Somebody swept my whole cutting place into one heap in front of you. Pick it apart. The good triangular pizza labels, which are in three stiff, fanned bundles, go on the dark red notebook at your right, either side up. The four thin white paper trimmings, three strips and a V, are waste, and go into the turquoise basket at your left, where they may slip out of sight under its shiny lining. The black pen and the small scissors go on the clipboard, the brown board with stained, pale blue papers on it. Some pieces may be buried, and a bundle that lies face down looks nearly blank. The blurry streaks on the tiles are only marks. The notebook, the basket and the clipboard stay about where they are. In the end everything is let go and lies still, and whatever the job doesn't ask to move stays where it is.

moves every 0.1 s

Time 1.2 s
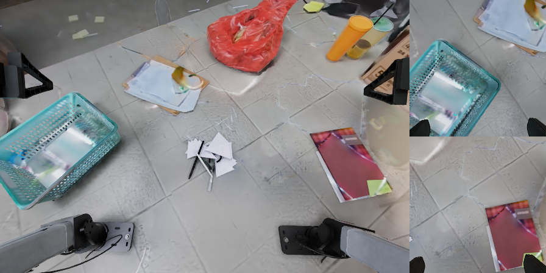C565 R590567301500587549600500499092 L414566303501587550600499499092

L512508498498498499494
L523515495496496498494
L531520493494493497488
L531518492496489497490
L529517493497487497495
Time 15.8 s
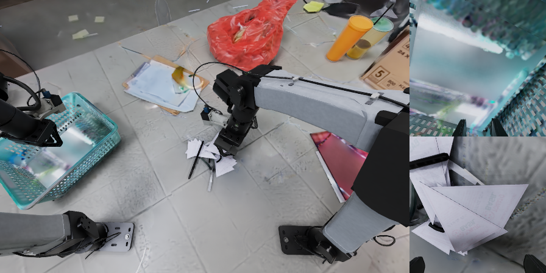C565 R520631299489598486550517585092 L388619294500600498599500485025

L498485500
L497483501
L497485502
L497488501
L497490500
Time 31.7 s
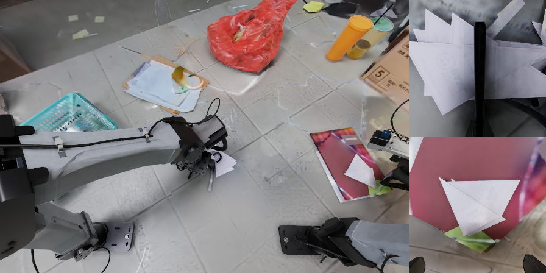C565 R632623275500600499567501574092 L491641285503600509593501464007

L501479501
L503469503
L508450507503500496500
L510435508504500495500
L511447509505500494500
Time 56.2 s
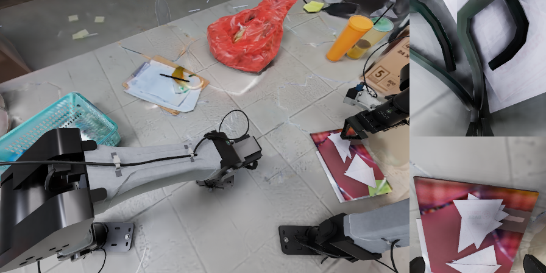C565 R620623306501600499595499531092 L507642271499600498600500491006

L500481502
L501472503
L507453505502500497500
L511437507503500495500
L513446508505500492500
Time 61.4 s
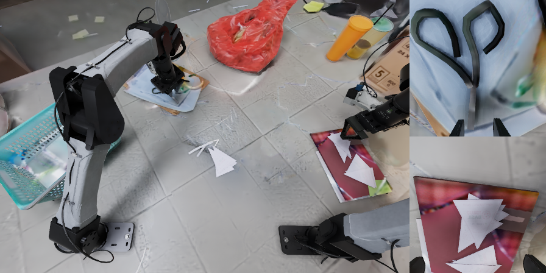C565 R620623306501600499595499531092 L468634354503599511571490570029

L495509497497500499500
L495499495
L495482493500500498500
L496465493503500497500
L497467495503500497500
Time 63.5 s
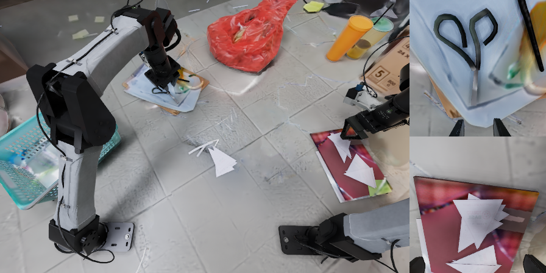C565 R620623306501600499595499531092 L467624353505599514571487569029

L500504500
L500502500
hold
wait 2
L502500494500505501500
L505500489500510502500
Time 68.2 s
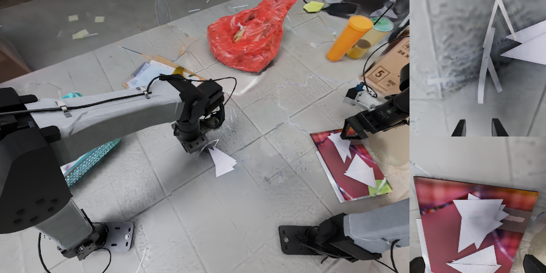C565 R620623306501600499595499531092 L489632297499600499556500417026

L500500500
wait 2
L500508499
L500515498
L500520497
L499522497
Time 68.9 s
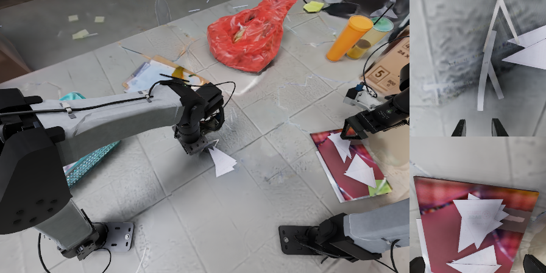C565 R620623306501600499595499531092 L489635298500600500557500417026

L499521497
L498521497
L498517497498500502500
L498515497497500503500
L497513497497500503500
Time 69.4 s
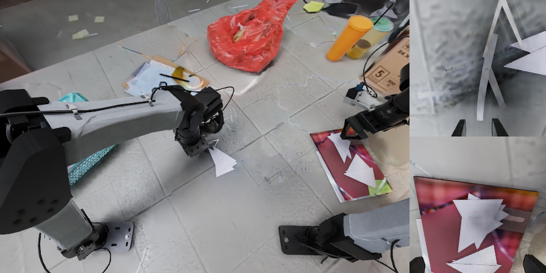C565 R620623306501600499595499531092 L489637298501600501557501418026

L498512497497500503500
L498511497498500503500
L498511497498500503500
L498513498
L498514499
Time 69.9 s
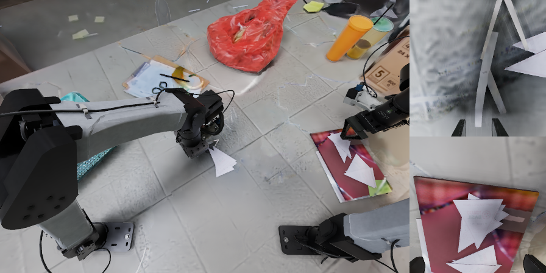C565 R620623306501600499595499531092 L489640297499600500556500417026

L498511500
L498507500
L499503501500500500495
L499502501500500500495
L499502500500500500494
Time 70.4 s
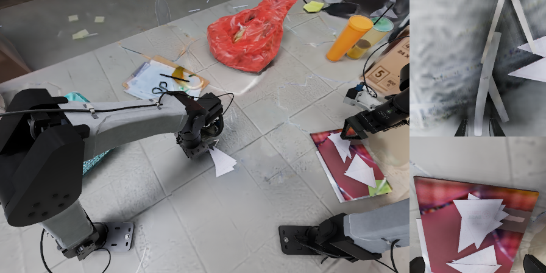C565 R620623306501600499595499531092 L489642297499600499557500417021

L499502500500500500494
L499502500500500500494
L499502500499500501494
L498502500499500501494
L499502500499500501495
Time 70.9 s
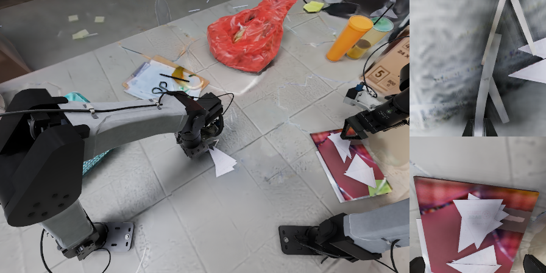C565 R620623306501600499595499531092 L489642297499600500557500417010

L499502499499500501495
L499502499499500501495
L499502500499500501495
L499502500499500501495
L499502500499500501495
L499497499499500501507
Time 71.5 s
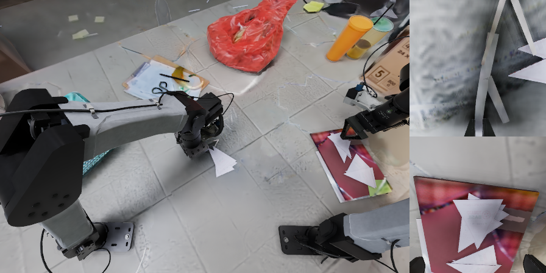C565 R620623306501600499595499531092 L489642297499600500557500417008

L499492499
L500482500
L501472501
L505454505502500498500
L509438510505500495500
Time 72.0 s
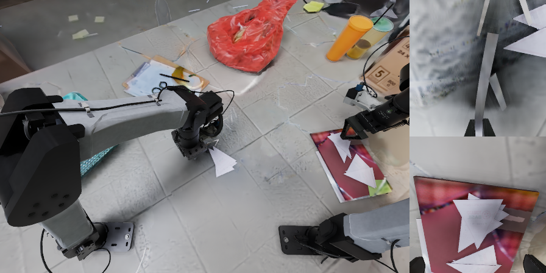C565 R620623306501600499595499531092 L486637294493600493557499418008

L511446512506500494500
L511460511507500493500
L508474508506500494500
L505480506505500495500
L505480506504500495500
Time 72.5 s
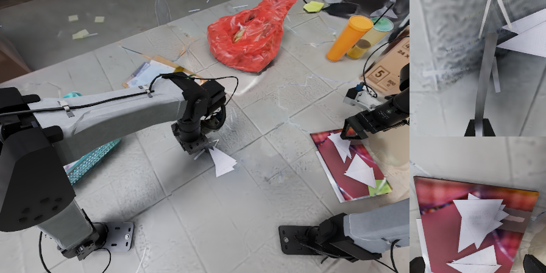C565 R620623306501600499595499531092 L488630296495600496557499418008

L505480505504500496500
L506482505504500496500
L505487504503500497500
L502494502
hold
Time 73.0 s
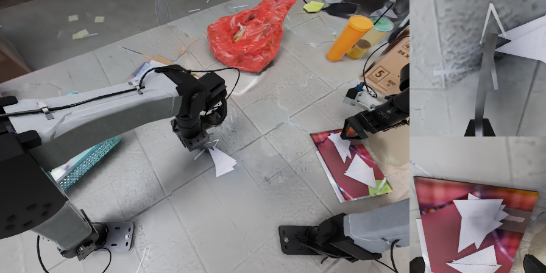C565 R620623306501600499595499531092 L489625297499600499557500417008

hold
hold
R487500497 L488494500
R473500494 L476489499
R460498491 L466483499
R457492494503502499500 L457484498
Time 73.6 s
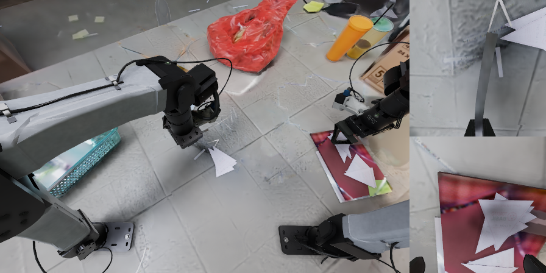C565 R611625302499600495594503534092 L484619297501600501558501418008

R460491496504504499500 L457489496
R460493496504505499500 L457493494498503502500
R459495495503505499500 L457494494498503502500
R459495495504505499500 L457494494497503502500
R459494495504506500500 L457495494497503502500
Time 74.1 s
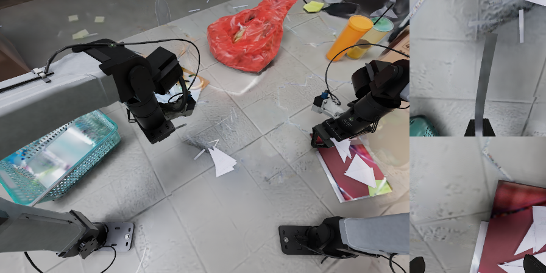C565 R594624299500600495594501535092 L467612297501600502559501419008

R459494495504506500500 L456497494497503502500
R459495495504506500500 L457499493497503502500
R458496494503506500500 L457501494497504502500
R457496493503506501500 L457503493497504502500
R458496493503506501500 L457504493497504502500
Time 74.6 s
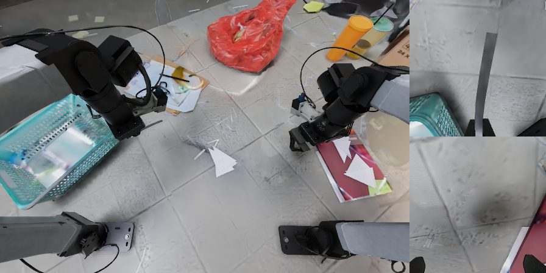C565 R576623296502600495594500535092 L450608297501600503559502420008

R458496493503507501500 L456506492496504502500
R457496492503507501500 L456508492496505501500
R458496492503507501500 L457509492496505501500
R458496491503507501500 L458510491496505501500
R457496492503507502500 L458509491496505501500
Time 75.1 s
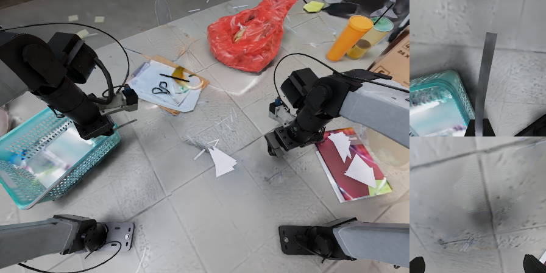C565 R559623292503600496594499535092 L433607297500600503560502420008

R458496493503507502500 L459510491496505501500
R457496494502507502500 L459510491496506501500
R455496496502506502500 L459510490495506500500
R454496498502506503500 L460510490495506500500
R453495498502506503500 L460510491496506500500
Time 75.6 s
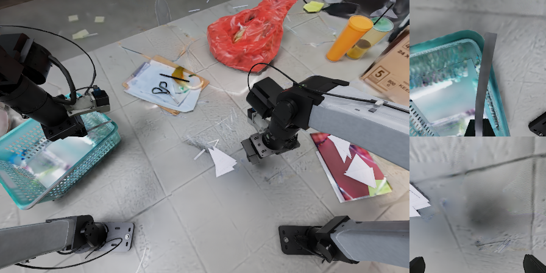C565 R543623288504600497594498535092 L415607296499600503560503420008

R452495497502507503500 L460510492496506500500
R452495497502506503500 L461510493496505499500
R453501496501506503500 L460511495496505499500
R454506496501506503500 L459512498496505499500
R456508496501506503500 L461511499497505499500
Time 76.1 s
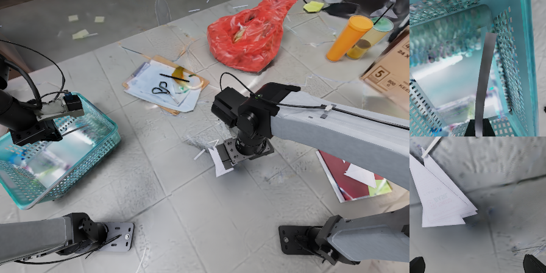C565 R526625285504600497594497534092 L398608293499600500560501420008

R465511499502506503500 L463519500498505499500
R474513502502505503500 L463526501498505499500
R482513502501505503500 L467530500497505499500
R488508501501504503500 L478539497496505498500
R492504500500503502500 L486547496496504498500
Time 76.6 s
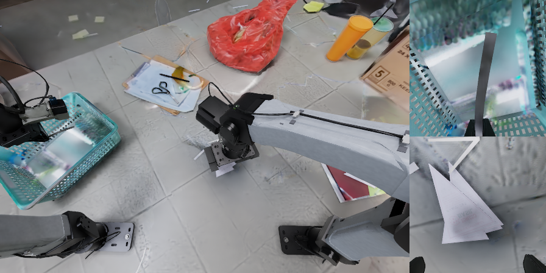C565 R519630285503600499595498531092 L384615296497600504558505419008

R495503499 L493552491494503497500
R495503499 L498553489494502496500
R495503499 L501552489494502496500
R495503499 L503544489494501496500
R495502499 L504536488494501496500
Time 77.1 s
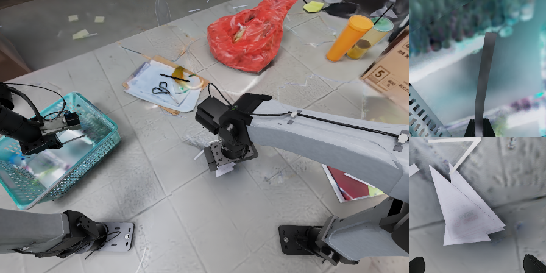C565 R518631285502600499595498530092 L383630296498600503556504417008

R497500499 L503526489495500497517
L503520489495500497517
L503517489495500497510
L503516489495500497500
L503503490495500497500
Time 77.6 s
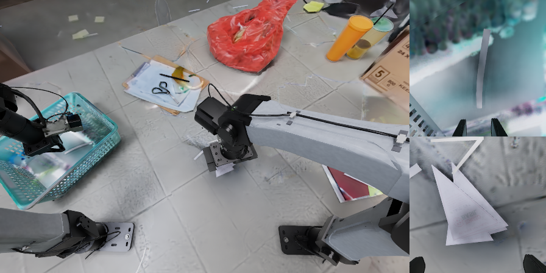C565 R518631285502600498596499529092 L383631296498600503556503417025

L503491490495500497500
L501476493497500498500
L496466500
L495466501
L495478501
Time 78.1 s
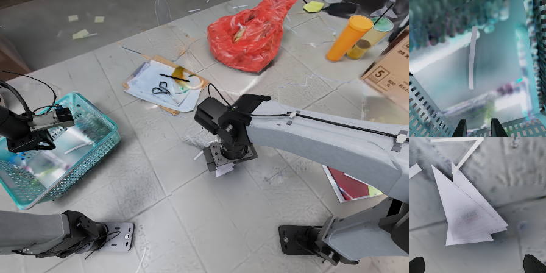C565 R518631285502600498596499529092 L384620294500600500556500417025

L496484500
L498486498
L497486499
L497488499
L497490499
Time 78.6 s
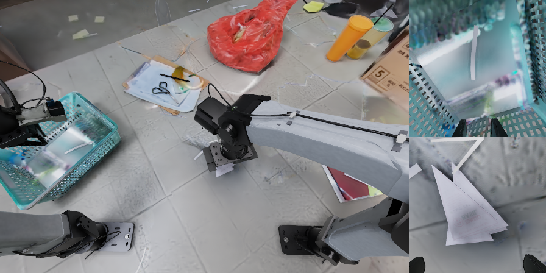C565 R518631285502600498596499529092 L384613294500600499556499417025

L497491499
L497491499
L497492499
L497492499
L497495498
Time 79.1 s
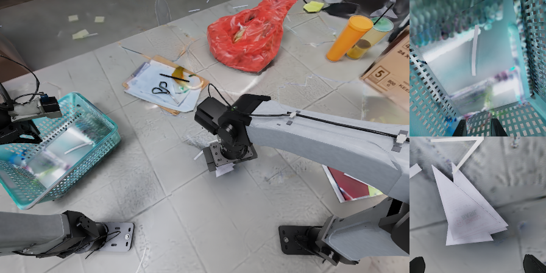C565 R518631285502600498596499529092 L384609294500600500556500417025

L497498499
L498500498
L498501498
L498501498
L498501498
L498501498
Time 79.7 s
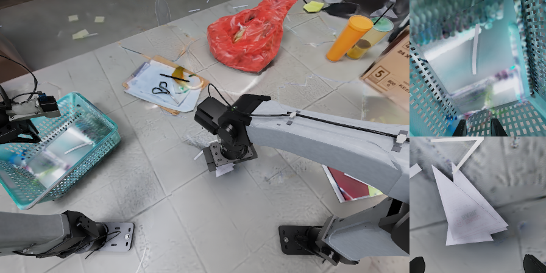C565 R518631285502600498596499529092 L383609294500600500557500417025

L499501499
hold
hold
hold
R500507501
R501514501501499500500
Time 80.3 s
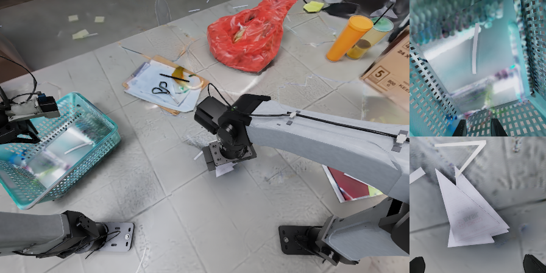C565 R517631286500600500596500529092 L383609294500600500556500417025

R504521498
R508527494498499497500
R508525494498499497500
R508522494497499496500
R507515495497499497500
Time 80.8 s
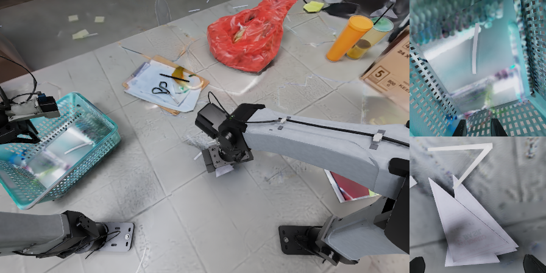C565 R516637286499600501596501529092 L383609294500600500556500417025

R507511495498499497500
R507508495498500497500
R507507495498500497500
R506507496498500497500
R506507496498499497500
R506506496
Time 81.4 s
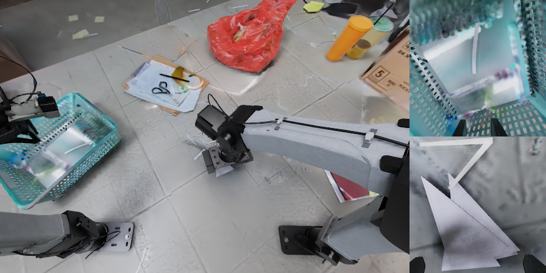C565 R517639285500600500595500530092 L383609294500600500556500417025

R505504497
R503506498
R502510499
R501510500
R500506501
